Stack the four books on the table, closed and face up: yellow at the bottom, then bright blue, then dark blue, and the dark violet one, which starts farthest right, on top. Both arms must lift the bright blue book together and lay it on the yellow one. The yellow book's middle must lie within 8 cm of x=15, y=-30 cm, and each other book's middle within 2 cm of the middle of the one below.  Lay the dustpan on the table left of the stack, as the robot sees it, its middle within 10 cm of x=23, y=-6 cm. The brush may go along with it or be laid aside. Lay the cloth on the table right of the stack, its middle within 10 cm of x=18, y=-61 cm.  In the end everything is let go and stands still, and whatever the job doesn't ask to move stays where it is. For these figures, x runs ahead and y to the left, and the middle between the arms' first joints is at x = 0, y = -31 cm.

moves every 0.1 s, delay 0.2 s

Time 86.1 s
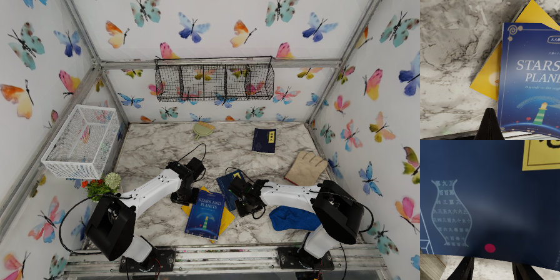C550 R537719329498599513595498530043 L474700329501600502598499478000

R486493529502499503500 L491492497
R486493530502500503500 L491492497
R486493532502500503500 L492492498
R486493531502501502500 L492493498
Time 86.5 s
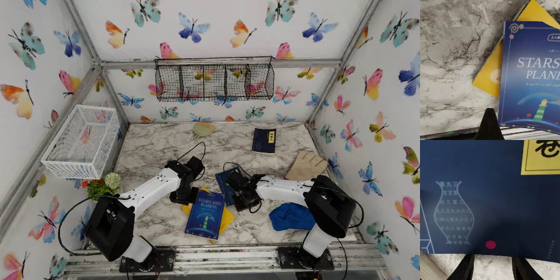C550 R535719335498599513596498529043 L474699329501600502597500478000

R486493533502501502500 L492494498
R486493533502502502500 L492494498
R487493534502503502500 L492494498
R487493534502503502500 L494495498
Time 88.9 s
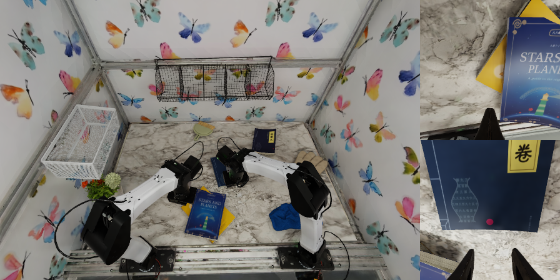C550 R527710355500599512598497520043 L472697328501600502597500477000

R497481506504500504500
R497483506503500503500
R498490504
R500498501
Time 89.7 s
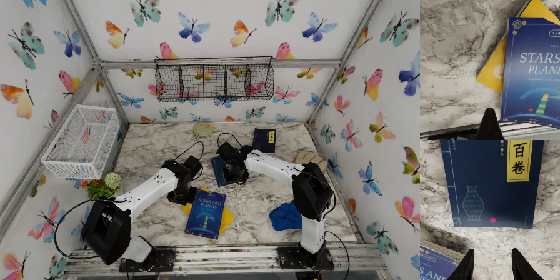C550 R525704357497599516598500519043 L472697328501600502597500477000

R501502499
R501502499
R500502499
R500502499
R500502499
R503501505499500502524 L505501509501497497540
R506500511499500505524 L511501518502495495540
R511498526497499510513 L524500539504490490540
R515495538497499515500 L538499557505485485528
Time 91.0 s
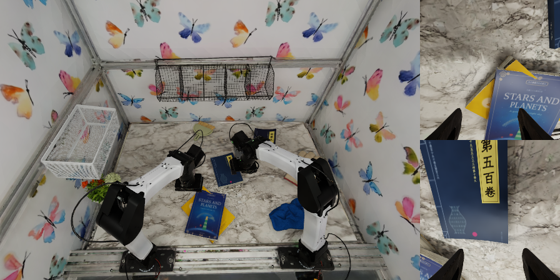C550 R535701372482597513598517514067 L482698349512599510599488495065

R491515525496492516500 L551503567507481479500
R484519516497493514500 L549509558506484481500
R483519509498494510500 L540515540504489486500
R484515508500496508500 L534518527503492489500
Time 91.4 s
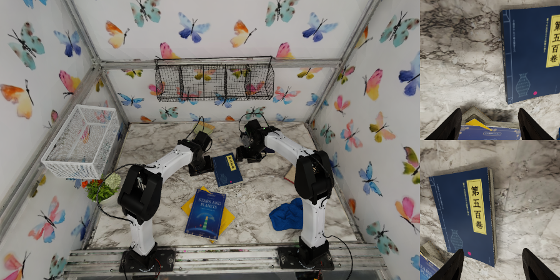C550 R537704382467594508594532515067 L496700370526594521595471513066

R486512506501497505500 L527513516502496492500
R488510505501498504500 L523509511502498494500
R491511504500498503500 L520505507502500495500
R491512501499498503500 L517504505501501496500
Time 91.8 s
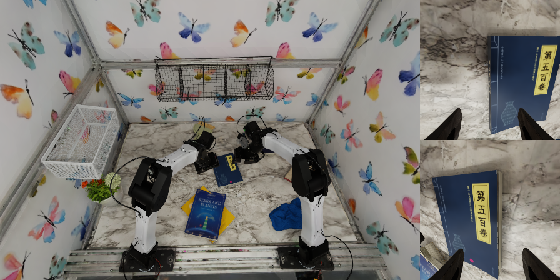C550 R535706384463592508592536517067 L501706376529592525592466520066

R492512500498498502500 L515502504501501496500
R493511500 L513502503501501496500
R493511500 L513501502501501497500
R493510500 L512502501500502497500
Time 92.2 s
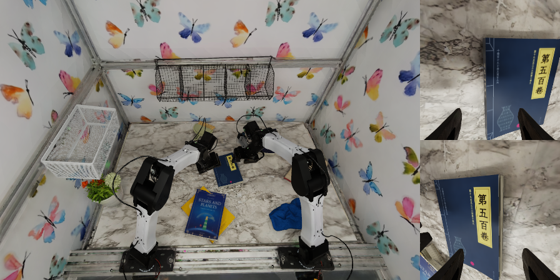C550 R535707384462592508592536518067 L502707377530592526591464520066

R493509500 L511502500500502497500
R493506500 L511502500500502497500
R495502501 L510502500
R496499502 L507501501
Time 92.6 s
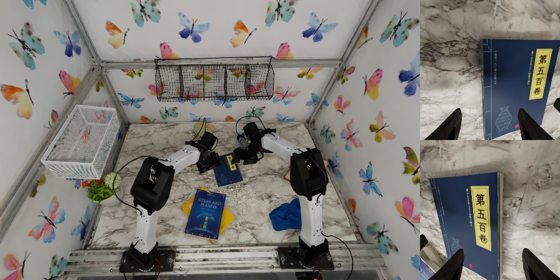C550 R534710383461592505591537517067 L503707377531591526591463520066

R498498502 L504500501
R499498502 L501499502
R500499502
hold
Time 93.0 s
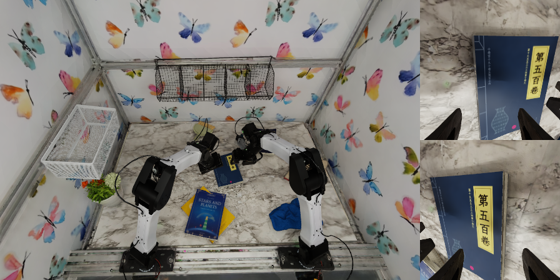C550 R533710384460592505591538518067 L505708377533591526591462518066

hold
hold
hold
hold
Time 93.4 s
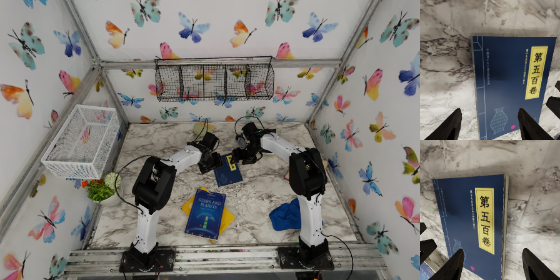C550 R533710384460592506591538519067 L505707378533591526590461518066

R496505499 L503505501
R492510498 L507510502
R490514498 L509514503
R491517497 L509516502
R496516497 L508513502
R499515496499503499500 L506508502
R501513496499503499500 L504505502
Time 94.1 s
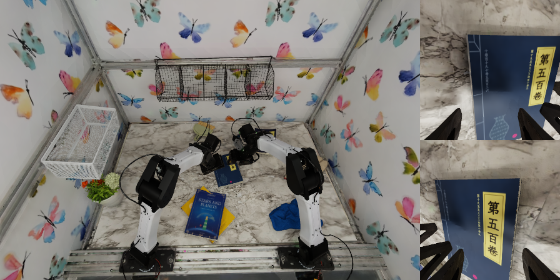C550 R529712384459591506590539522067 L508712378533591525590462519066

R502511496498503499500 L503504502
R502508496498503499500 L502503501
R503507496498503499500 L501503500
R503508495498503498500 L501502499
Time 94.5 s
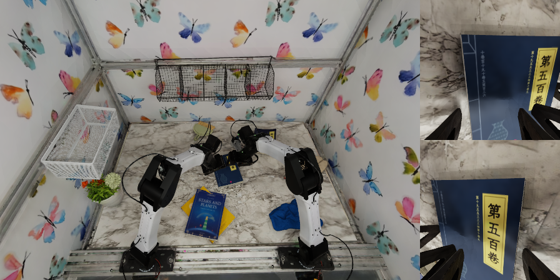C550 R528714384459591507590539521067 L509713379534591526590461519066

R504508495498502498500 L501502499
R504508494498502498500 L500502499
R504506496498502498500 L500502499
R503503498 L499502500
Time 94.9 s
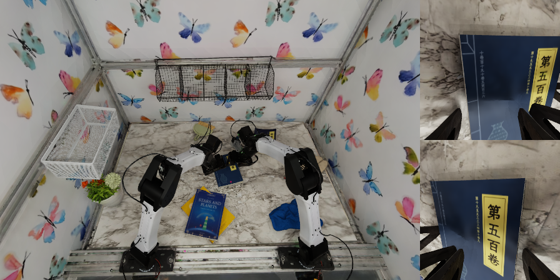C550 R528715384459591507590539520067 L509713379534590526590461518066

L499502500
L499502500
hold
hold
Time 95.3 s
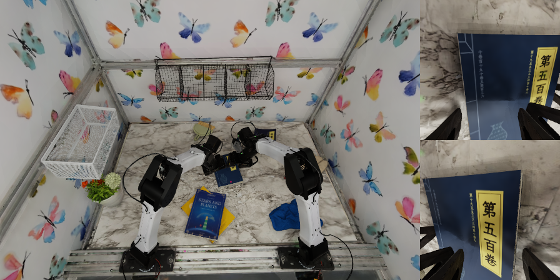C550 R528716383460591506590539518067 L509714378534591526590461518066

hold
R498501499500500500476 L502501500500500501476
R495502498500500500476 L505502501500500501476
R492502497500500500487 L508502502500500501486
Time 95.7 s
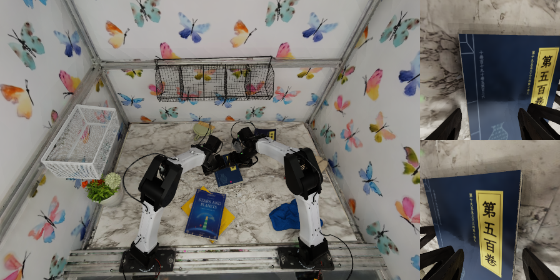C550 R529716383461592507591538518056 L509714379533591526590461518055

R487501497 L513500503
R487500497499498503500 L513498502
R487498497499498504500 L513496502501501497500
R487497497499498505500 L513495502501501496500
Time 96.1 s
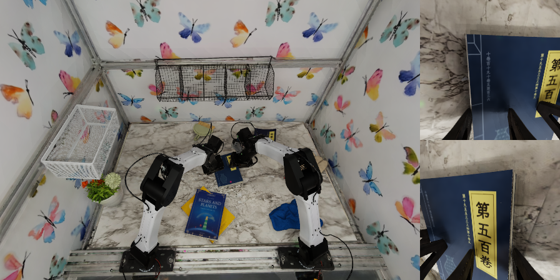C550 R530717383464593508592534517043 L508715379528592526592466520042

R487496497499498505500 L513494502501502495500
R487495497499498505500 L513493502501502495500
R487495496499498505500 L513493501501502495500
R487495497499498504500 L513493501501502495500
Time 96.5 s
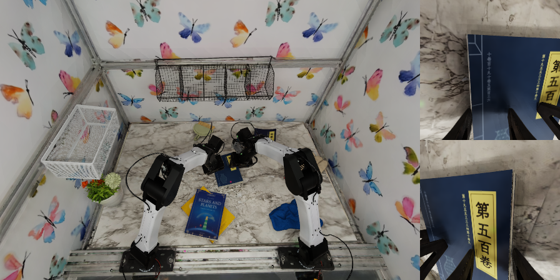C550 R530717383464593508593534517043 L508715379528593525592467522042

R487495497499498505500 L513493501501502495500
R487495497499497505500 L513493501501502495500
R487495497499497505500 L513493501501502495500
R487495497499497505500 L512493502502502495500
R487495497499497504500 L512493502502502495500
R488495497499498504500 L512493502502502495500
R488495497499498505500 L512493502502502496500
R488495497500498505500 L511493502502502496500
R489495497500498504500 L511493502502502496500
R489495497500498504500 L511494502502502496500
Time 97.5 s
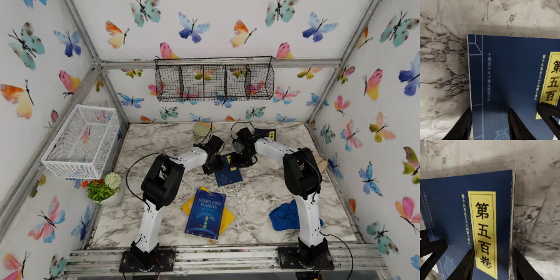C550 R530717383465593508593534517043 L508715379528593525592467522042

R489495498500498504500 L511494502502502496500
R489495498500498504500 L510494502502502496500
R489495498500498504500 L510494502502502496500
R489495498500498504500 L510494502502502496500
R489496498500498505500 L510494502502502496500
R489496498500498504500 L510494502502502496500
R489496498500498504500 L510494502502502496500
R489496498500498505500 L510494502502502496500
R492494499500498505500 L507492501502502496500
R495493500500498504500 L504491501502502496500
R497491500500498504500 L502489500502502496500
R499489500500498505500 L500488500502502496500
R499488501501498505500 L499487500502502496500
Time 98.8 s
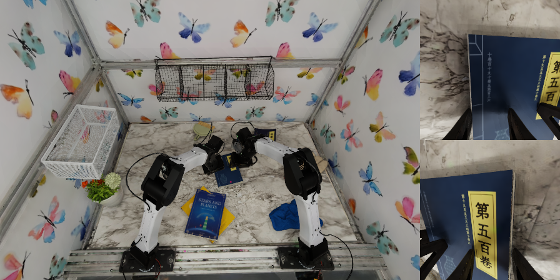C550 R530717383465593507593534516043 L508715379528593525592467522042

R499487502501498505500 L499485500502502496500
R499486503502498505500 L498485500502502496500
R498485504502499505500 L497484500502501497500
R498485504502499505500 L497483501502501497500
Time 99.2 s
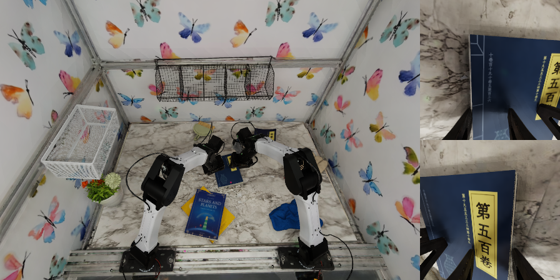C550 R530717382465594505593534516043 L509715378529593524592466521042

R498485505503499505500 L497483501503501497500
R498485505503499505500 L497483501503501497500
R498485506503499505500 L497483501503501497500
R498485506503499505500 L497483501503501497500
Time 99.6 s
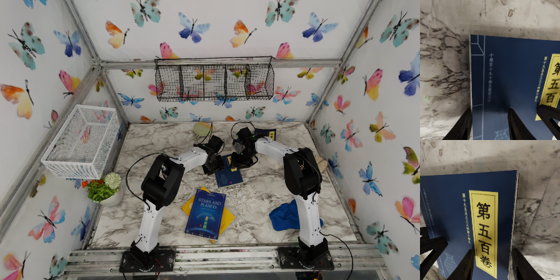C550 R530716382465594505593534516043 L509715378529593524592466521042

R498486506503499505500 L497483501503501497500
R498487505504499504500 L497485501502501497500
R499489505504500502500 L498489501
R499492504503500501500 L499496501
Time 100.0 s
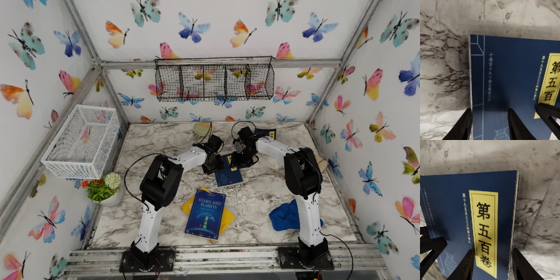C550 R530715382462592504591537517043 L508712378531592525591464520042

R499497503 L500502499
R500500502 L500505498
R500501502 L500505498
R500501502 L500505498
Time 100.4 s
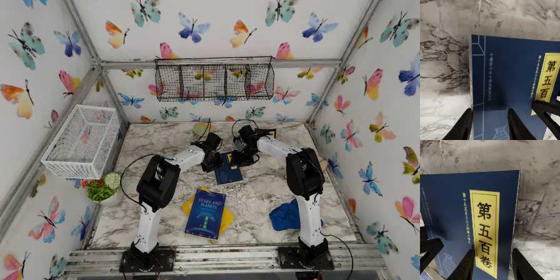C550 R530713383461592506591538518043 L508710379532591526591462519042

R500501502 L500505498
R500501502 L500505499
L500504499
L500504499
L500504499
L500504499
L500503500
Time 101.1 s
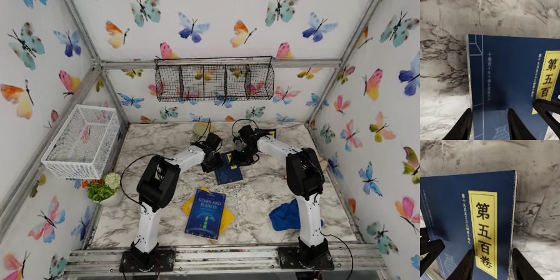C550 R529713383460592507591538518043 L508710379532591526591462519042

R500498498 L500500498
R499494497 L499496497
R498489495 L498491495
R497483493 L497485493
R497477490500499499500 L495479490500499501500
R496473488 L493473489
R496476483 L491470487502498501500
R497482480497499498500 L489471485502497501500
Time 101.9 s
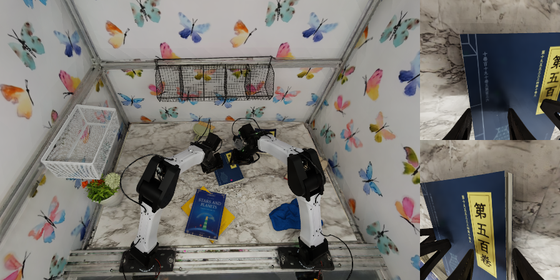C550 R529708383459591508590539519043 L508709377533591524591462520042

R495490476496499498500 L489478481502497502500
R494497473496499497500 L489483479501497502500
R493502470496499497500 L489488478501496502500
R493507468495499496500 L488489480502496502500
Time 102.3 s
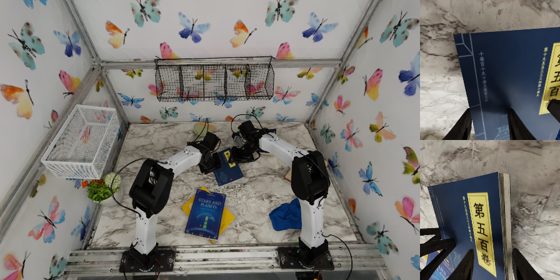C550 R526701380458590509589540523043 L506703371533591524590462521042

R493508470496500496500 L488489483504496502500
R494507472497500496500 L488488485505495502500
R495506474498500497500 L488488488506495501500
R495505476498500497500 L488487490507495501500
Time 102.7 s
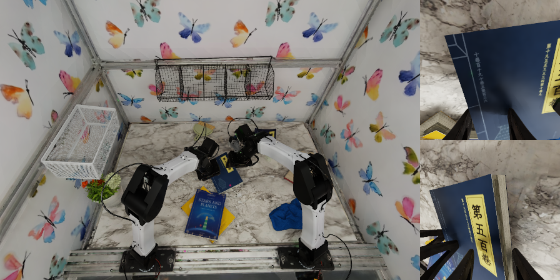C550 R523701372458591505589540524043 L503704362532592520590464523042

R495505478499500497500 L488487492508495501500
R495506477499501497500 L488487493508495501500
R496508476499501496500 L488487494508494502500
R496508477499501496500 L488487495508494502500
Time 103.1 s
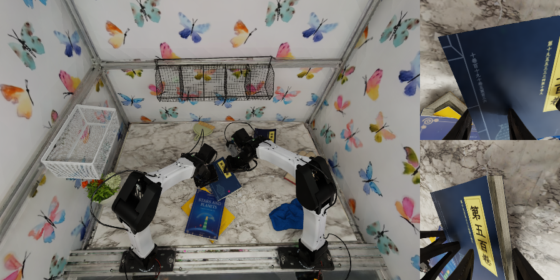C550 R519701365457590504588541526043 L500704354532593520590463525042

R496507478499501496500 L488487496509494501500
R496507477499501496500 L487488496509494501500
R496507478500501495500 L488488496509494501500
R497507479500501495500 L488488497510494501500
